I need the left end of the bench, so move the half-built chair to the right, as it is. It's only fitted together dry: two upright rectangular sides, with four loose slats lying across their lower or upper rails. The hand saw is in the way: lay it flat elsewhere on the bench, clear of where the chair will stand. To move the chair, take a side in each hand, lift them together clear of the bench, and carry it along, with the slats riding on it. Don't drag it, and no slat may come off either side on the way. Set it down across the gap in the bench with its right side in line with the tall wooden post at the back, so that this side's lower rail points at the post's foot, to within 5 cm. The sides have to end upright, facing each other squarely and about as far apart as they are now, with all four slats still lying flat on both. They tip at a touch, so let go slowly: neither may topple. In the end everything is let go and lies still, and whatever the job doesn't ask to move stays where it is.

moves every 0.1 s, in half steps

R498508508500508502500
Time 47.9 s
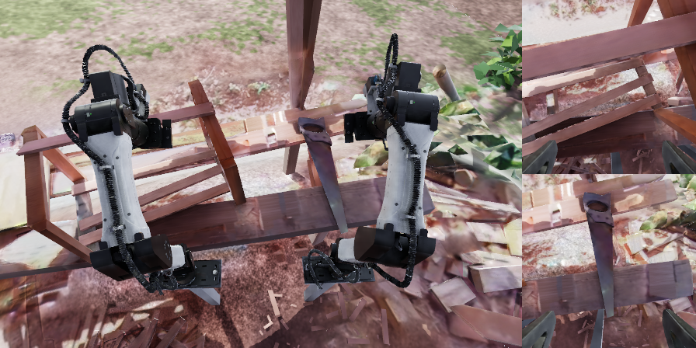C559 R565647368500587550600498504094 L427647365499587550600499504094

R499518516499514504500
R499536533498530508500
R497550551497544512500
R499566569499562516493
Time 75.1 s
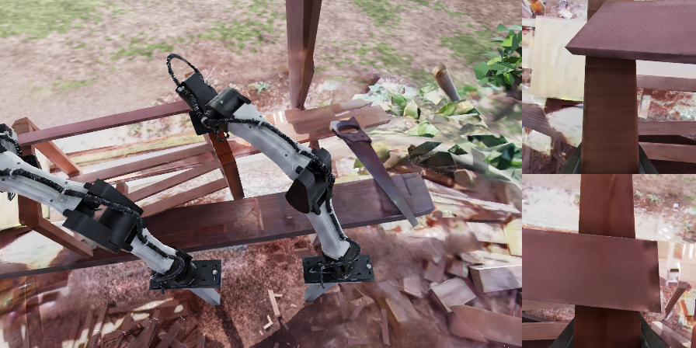C559 R460662392477576561592498538040 L348658346465581548591515540038

R502506500 L498504498
R502506500 L498504498
R504506501
R504506501 L500504498
R502506500
R502506500
R502506500
R504506501
R508504502 L504502501
R512504503 L510502502
R524500503498502498490 L521500507500502498490
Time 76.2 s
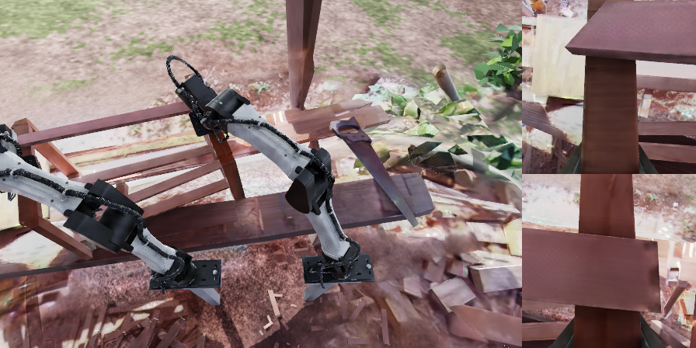C559 R460662392477576560592497538040 L348658346465581547590516540038

R534494503 L532498513
R552482505500502502490 L546496522500506498490
R568466508501504504490 L557494529500506498490
R587448506501504506490 L571494534501506496490
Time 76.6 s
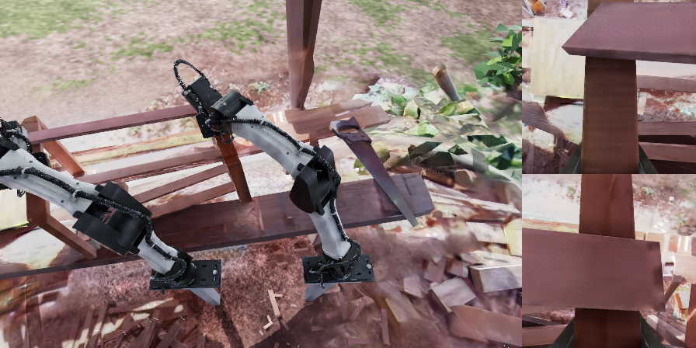C559 R464667393481578559593495536040 L353657347464581546591518538038

R594446502 L576494535503506495490
R598448501499500506490 L583496534501504494490
R599452497497500505490 L585498533499502494490
R599458497496498507490 L587500533497502493490
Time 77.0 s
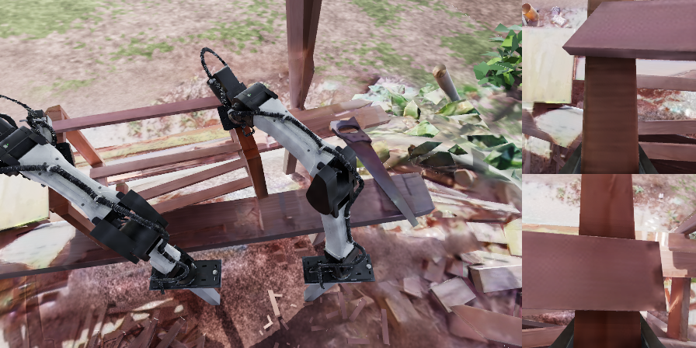C559 R482663397486578560595494530040 L369654354467581549593518533038

R602466493494498507490 L589504533497502493490
R604472492492496507490 L590508536497500493490
R604474494492496507490 L593510534495498495490
R604476492494494509490 L592512536495498495490
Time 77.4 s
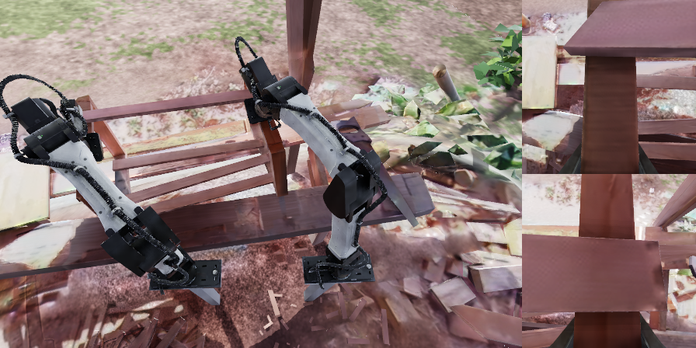C559 R501660400490580560597493524040 L387652361471581551595517527038

R601480489494494509490 L590512536495496495490
R597482488494492509490 L587516535493494494490
R590482491494492511490 L585518535493492496490
R584486491495490513490 L579520533492492498490
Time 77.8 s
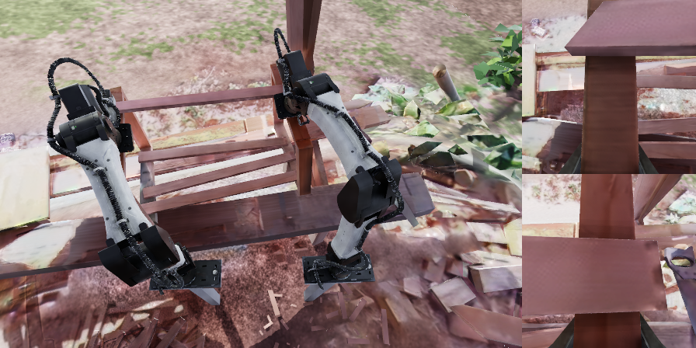C559 R519660401495581559598492519040 L403652367475581553596516521038

R580490491495488513490 L577522531492490498490
R572494489495488513490 L571522530494490501490
R563492491497486516490 L565524528493488503490
R553492491499486516490 L557524529493486503490
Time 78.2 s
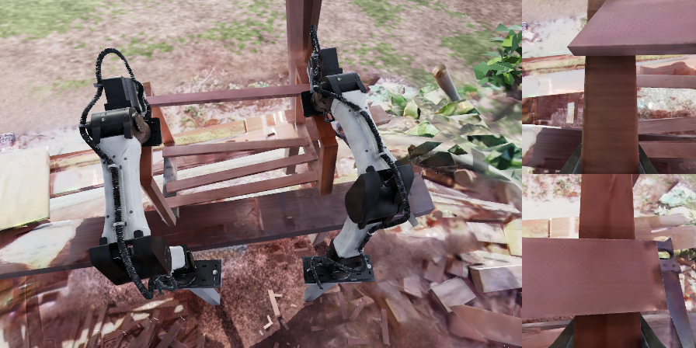C559 R540661403499582557599491514040 L422653372480581555598514515038

R545492491500484518490 L551522529493486505490
R534490493502484519490 L539524529492484507490
R526488495504484519490 L532526531490484506490
R513486497506484520490 L521528533490484508490
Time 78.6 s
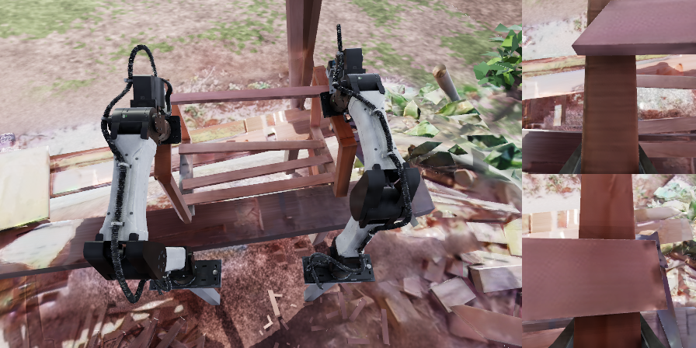C559 R553662403501584555599491512040 L433653375483582555598512513038

R504484499506484520490 L515528536492482509490
R490482498508484520490 L503520531494482511490
R482480498508484522490 L494514527496484511490
R472480498508484522490 L484510525496484511490
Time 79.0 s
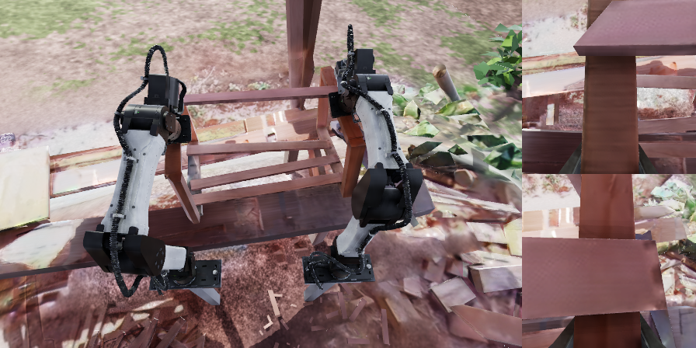C559 R558663403502584555599490512040 L438655376484583554599511513038

R465480499508484522490 L478510524495484513490
R464480498506484522490 L476510526495484513490
R464480498506486522490 L478510524495484513490
R464480496506486520490 L478510524496486511490
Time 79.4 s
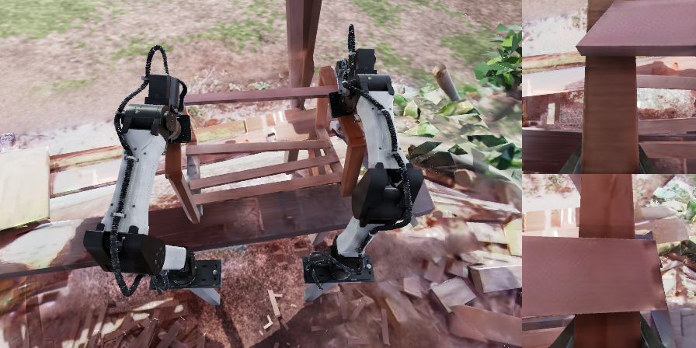C559 R558663403500583555599491513040 L437656376483582554598512514038

R466480497506486520490 L480508524496486511490
R468480497506488520490 L481506521496488511490
R470482498506488518490 L483502513498490510490
R472484498505490515490 L485498505500494508490
